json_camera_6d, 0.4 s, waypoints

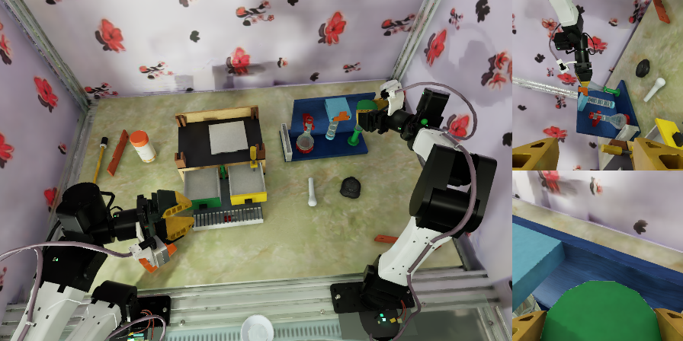R 321 -180 888, -55 -46 69, 81 -50 31, 58. L -139 86 620, 95 -16 26, -2 80 60, 43. Camera 841, -2 -52 -85
{"right": {"position": [0.321, -0.180, 0.888], "rotation": [-0.207, -0.730, -0.652, 0.806, -0.505, 0.309], "gripper": 0.058}, "left": {"position": [-0.139, 0.086, 0.620], "rotation": [0.301, 0.574, -0.762, -0.024, 0.803, 0.595], "gripper": 0.043}}

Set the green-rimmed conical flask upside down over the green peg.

{"right": {"position": [0.321, -0.170, 0.901], "rotation": [-0.207, -0.730, -0.651, 0.806, -0.505, 0.309], "gripper": 0.018}, "left": {"position": [-0.139, 0.086, 0.620], "rotation": [0.301, 0.572, -0.763, -0.024, 0.804, 0.594], "gripper": 0.044}}
